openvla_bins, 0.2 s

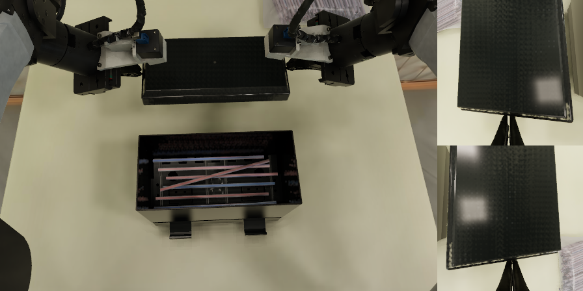R 123 -131 594, -55 9 83, -3 -100 9, 3. L -135 -119 581, 50 6 87, 3 100 -9, 4. Camera 670, 2 -37 -93

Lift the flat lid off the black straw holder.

127 143 161 127 128 128 6 127 144 161 128 128 128 11
